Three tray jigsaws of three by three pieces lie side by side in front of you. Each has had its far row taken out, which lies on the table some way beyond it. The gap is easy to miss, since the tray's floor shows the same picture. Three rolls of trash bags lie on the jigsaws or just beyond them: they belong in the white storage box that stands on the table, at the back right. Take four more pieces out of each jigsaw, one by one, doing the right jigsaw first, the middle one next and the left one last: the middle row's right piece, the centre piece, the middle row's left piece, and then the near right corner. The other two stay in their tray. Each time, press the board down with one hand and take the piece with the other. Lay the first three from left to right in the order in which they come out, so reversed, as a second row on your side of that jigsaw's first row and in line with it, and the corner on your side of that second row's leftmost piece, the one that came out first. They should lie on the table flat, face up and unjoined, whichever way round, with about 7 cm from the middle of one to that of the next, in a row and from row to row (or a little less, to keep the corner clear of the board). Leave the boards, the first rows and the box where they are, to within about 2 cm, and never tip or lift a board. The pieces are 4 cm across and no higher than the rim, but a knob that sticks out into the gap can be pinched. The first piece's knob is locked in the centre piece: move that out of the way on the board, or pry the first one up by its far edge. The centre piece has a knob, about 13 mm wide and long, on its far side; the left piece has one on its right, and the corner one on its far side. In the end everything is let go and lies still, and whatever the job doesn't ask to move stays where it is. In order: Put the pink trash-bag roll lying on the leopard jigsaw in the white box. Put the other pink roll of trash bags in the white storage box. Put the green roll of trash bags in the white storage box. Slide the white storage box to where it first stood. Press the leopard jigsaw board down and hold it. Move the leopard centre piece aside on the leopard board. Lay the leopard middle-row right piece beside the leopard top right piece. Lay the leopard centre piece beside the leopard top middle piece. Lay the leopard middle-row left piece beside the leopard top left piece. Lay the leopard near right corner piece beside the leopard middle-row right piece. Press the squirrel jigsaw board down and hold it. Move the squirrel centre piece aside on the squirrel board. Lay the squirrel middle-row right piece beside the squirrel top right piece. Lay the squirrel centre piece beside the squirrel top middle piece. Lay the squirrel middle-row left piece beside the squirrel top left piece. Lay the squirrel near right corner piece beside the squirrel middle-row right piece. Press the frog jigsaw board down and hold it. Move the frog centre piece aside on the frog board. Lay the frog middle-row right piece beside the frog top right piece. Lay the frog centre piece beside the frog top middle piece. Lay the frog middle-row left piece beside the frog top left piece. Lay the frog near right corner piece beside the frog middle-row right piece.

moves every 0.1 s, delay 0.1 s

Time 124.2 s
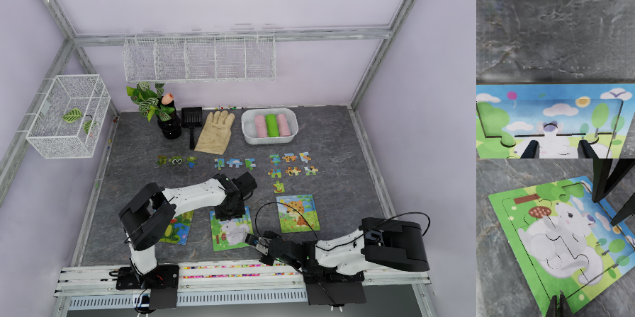C557 R510735316429557542535477591000 L494735338505600503599494516030

hold
hold
R502502500
R502502500
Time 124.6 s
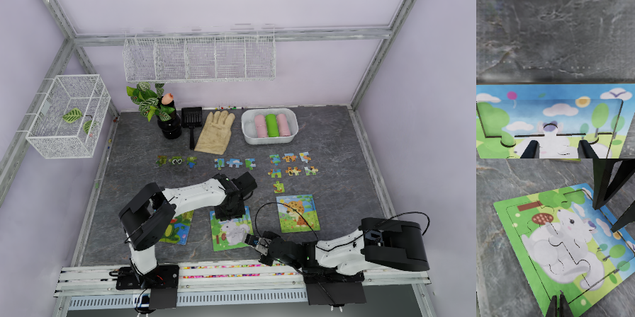C557 R509734315428556541535478591000 L494735338505600503599494516030

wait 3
R502502499499500498500 L502500497
R504504499499500496500 L503500494500502500500
R505506499499500495500 L503502494
R503506499499500496500 L501504495500501501500
R502506499499500497500 L500507495499501502500
R501506499499500497500 L499510496498501503500
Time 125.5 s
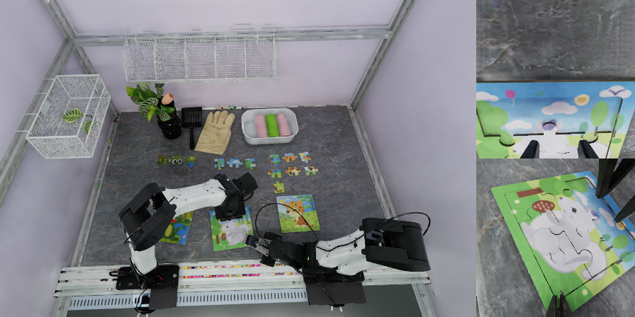C557 R511736315430559541534477591000 L494735338505600503599494515030

R501505500 L498510496498501503500
R500504500 L497512496498500503500
R500504500499500498500 L497514496498500504500
R500506500 L497514495497500504500
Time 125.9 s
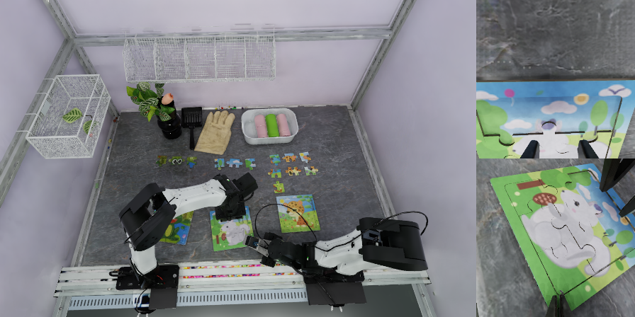C557 R512738315432561540533476591000 L495735338505600503599494515030

R499506500 L497514495497500504500
R498505500 L497513496498500504500
R500504500 L497512496498501503500
R502504500 L497511496498501503500
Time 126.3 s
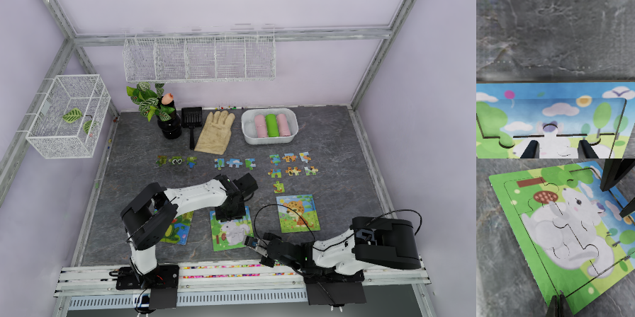C557 R511739315432561541533476591000 L494736337504600502599495515030

R503505499 L498510496498501503500
R503505499 L498507497
R503504500 L499504498
R503504499
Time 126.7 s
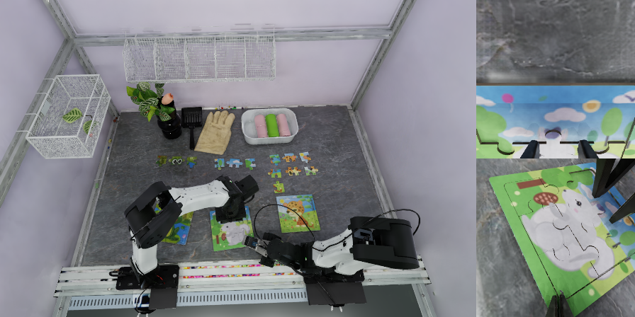C557 R511739315431560541533476591000 L494738336502600500599498515030

R503504500
R503504500
R503504500
R503504499
R503504499
R503504499
R503504499
R503504500
R503504500
R503504499
R503504499
R503504499 L499500502
R503503499 L498500503
R502503499 L497501503
R503503499 L498502501
R503503499 L497505501499500501500
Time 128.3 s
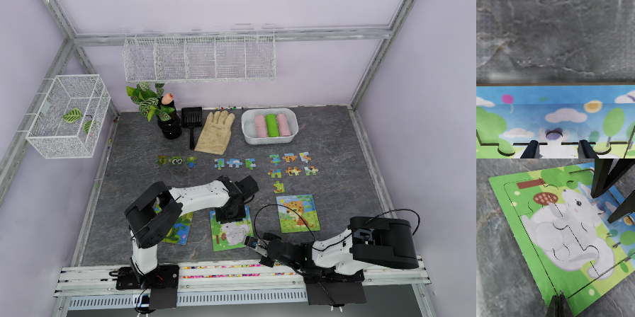C557 R511739315431560541534477591000 L494739336501600500599499514031

R503503499 L497506500
R503503499 L497507500499500502500
R503504499 L497506500
R502503499 L497505501
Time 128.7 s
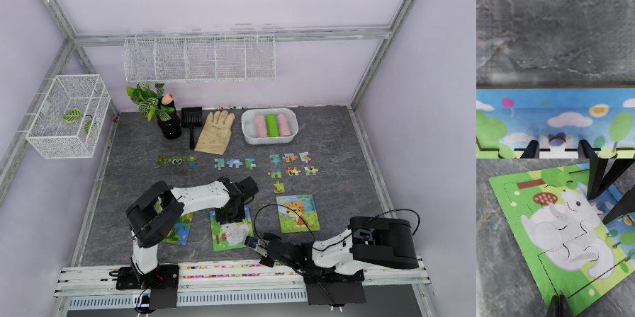C557 R511739315431560541534477591000 L493740336501600500599499513031

R503504499 L497505501
R503504499 L497505501
R502503499 L497505500
R502503499 L497505501
R503504499 L498505500
R502503499 L498505500499499502476
R503503499 L498505500499499502476
R503503499 L498505500499499502488
R502503499 L497505500499499501495
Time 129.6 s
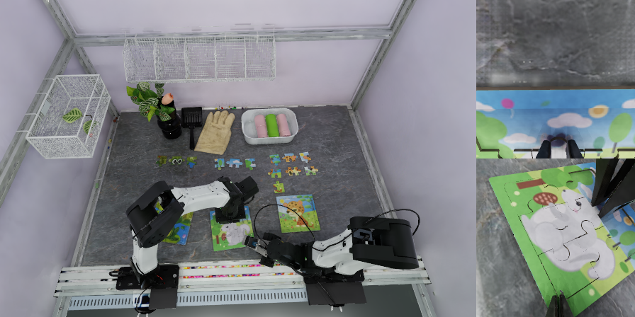C557 R511739315431560541534477591000 L493740336500600500599500513012

R502503499 L497505500499499501495
R502503499 L497505500499499501495
R502503499 L498500500
R501502499 L499496501500499500490
R501502499 L499492501
R501502499 L499489501
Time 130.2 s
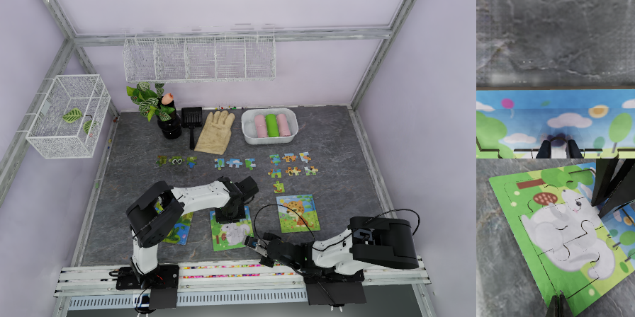C557 R511739315431560541534477591000 L493740336500600500599500513012

R501502499 L499486501
R501502499 L499482501
R501502499 L499483501
R501502499 L499483501
R502502500 L499485501
